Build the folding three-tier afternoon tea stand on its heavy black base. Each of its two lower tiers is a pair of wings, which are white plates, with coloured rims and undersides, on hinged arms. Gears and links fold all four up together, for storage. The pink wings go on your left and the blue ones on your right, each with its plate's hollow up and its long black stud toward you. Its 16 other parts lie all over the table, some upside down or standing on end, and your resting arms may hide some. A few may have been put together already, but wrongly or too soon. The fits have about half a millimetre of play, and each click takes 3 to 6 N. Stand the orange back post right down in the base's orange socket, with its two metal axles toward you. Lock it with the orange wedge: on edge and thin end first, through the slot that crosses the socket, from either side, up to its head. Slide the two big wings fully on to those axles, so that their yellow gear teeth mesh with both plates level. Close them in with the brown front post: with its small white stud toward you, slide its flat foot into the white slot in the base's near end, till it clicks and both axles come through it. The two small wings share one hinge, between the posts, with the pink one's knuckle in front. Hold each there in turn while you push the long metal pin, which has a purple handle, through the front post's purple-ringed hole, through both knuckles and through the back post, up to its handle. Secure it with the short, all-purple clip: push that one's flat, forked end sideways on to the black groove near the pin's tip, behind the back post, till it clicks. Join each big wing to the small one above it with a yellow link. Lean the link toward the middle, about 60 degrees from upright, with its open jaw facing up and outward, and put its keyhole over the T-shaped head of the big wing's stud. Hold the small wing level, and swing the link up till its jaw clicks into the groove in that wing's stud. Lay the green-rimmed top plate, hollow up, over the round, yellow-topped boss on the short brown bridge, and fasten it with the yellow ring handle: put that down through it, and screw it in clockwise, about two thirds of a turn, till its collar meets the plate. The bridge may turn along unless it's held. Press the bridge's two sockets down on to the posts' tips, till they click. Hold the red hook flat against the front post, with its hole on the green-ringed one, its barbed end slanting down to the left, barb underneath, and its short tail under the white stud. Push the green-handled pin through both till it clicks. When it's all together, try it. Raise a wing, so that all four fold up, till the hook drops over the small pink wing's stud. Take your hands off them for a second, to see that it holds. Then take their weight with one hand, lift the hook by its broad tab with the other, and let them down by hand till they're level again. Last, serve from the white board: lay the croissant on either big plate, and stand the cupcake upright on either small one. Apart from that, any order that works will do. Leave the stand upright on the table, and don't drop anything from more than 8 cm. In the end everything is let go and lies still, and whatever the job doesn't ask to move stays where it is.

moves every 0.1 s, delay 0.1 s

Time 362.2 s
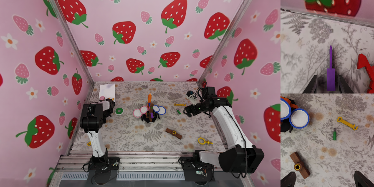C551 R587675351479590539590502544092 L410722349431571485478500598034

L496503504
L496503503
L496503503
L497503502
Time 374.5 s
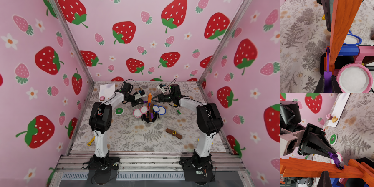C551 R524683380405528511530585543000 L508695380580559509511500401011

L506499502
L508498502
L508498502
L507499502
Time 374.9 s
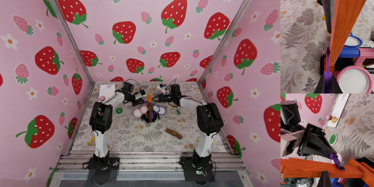C551 R524683380405528511530585543000 L510695380580559509511499401011

L504499502
L503499502
L503499502
L503499501
L503499502
L503499502
L503499502
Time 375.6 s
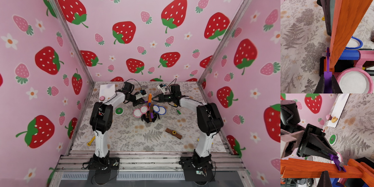C551 R524683380405528511530585543000 L510695380580559509511499401011

L503499501
L503499501
L502499501
L502499501
L502499501
R510500501 L501499501501500500524
R521501503 L500500500500500500524
R529504505494505498500 L499501500499500500519
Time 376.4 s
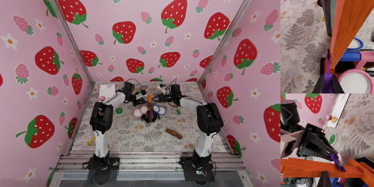C551 R524684380405528510530585544000 L512694380580559509510501401024

R533506507489510497500 L490506498496498502500
R534508508484514496500 L475503497494497502500
R533509506481516496500 L464497496493496503500
R535510507479518495536 L452493490491492504500
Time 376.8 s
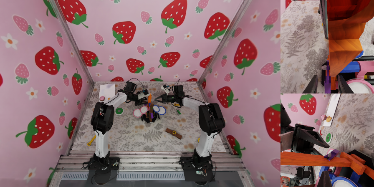C551 R532687381406531514534588533000 L514692381581557510509505400034

R537510508478520495536 L444488483490488506500
R537511509478520494523 L442484474490483507500
R536511508478520494500 L442486467488480509500
R528509506482516495500 L452495472488482509500
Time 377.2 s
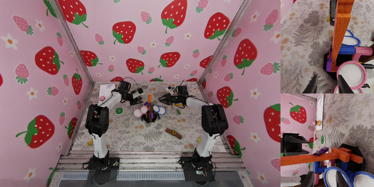C551 R541690383411539522542590509035 L503687379579559517518503402034

R528507506482516496500 L450502474486480510500
R529506506482516496500 L447507472484477511500
R527503507486514496500 L451510472484479510500
R529502508485515495500 L449505471486478510500
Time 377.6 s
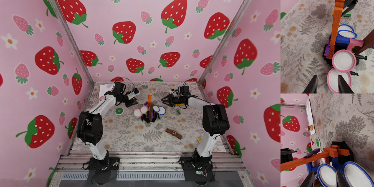C551 R547695383415547525545588487035 L494683374572565526534500406034

R530502510485516495500 L447503470486477510500
R527500510487514496500 L451508470485480509500
R530504509485516495500 L449507469485478510500
R531506509483517495500 L447508466484477510500
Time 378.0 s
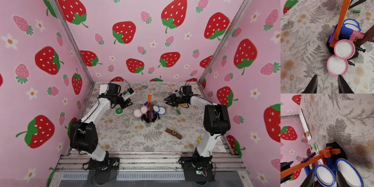C551 R554697385420554527546584471035 L484679370563570535549499413034

R527506508485515496500 L452511467484480509500
R529509508484515495500 L449509465484478510500
R531513507481516495500 L448509463484477510500
R528514507483514496500 L453512464484480509500
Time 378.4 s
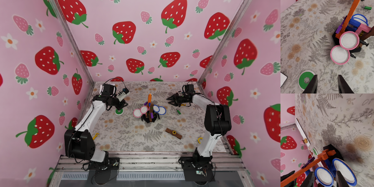C551 R560697386425560529545578456035 L474676365552575541564498423034

R531517506481516495500 L450510462484478509500
R532519504479517495500 L449510460483477510500
R528516504482515495500 L454512463484480509500
R530516504481516495500 L452509460484479509500
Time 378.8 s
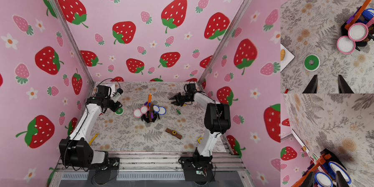C551 R566700388431567529541568440035 L464674360540580545577498436034

R532517503480516495500 L450507459484477509500
R529515503482515496500 L455507462485480508500
R532517502480516495500 L467506468488485507500
R534519500477518495500 L479507474490491505500
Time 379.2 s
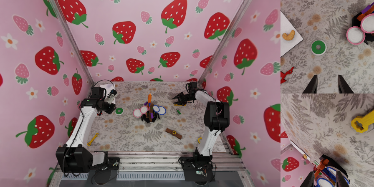C551 R573703390437573527536558427035 L454674355528585545586499449034

R538520502475520494500 L484508478491493503500
R541522500473521494500 L486507479492495503500
R541522497472521493500 L486506480493495502500
R540522495472521494500 L487506481493496502500
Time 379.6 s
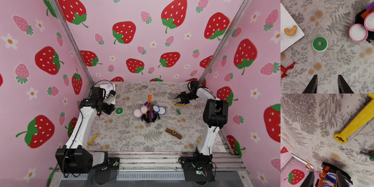C551 R581707393444580522525542413035 L452674353525586544588499452034

R530518492477516495500 L489506482493496502500
R528517491478515495500 L493507486494498502500
R526516490479515495500 L497507490495499501500
R527515493480515495500 L498505494497500500500
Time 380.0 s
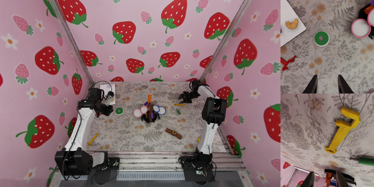C551 R588710394450585515515526404035 L450674350522588541589499455034

R523514491483512496500 L499504497
R522513490484511497500 L500503498
R520512490485510497500 L501503499
R519511491486509497500 L502501500
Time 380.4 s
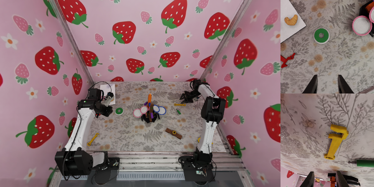C551 R593712395453588511507516402035 L449675349521589539590498456034

R520512491486509497500 L502500501
R519512491486509497500 L502499501
R519512491486509497500 L502499501
R518511490487509497500 L502499501
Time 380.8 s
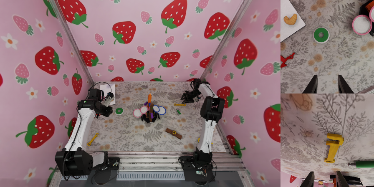C551 R595714395455589508502510401035 L449675348521590539590498456034

R515509489489507498500 L501499501
R512508489490506498500 L502499501
R511508490492505498500 L501500501
R511508491492504498500
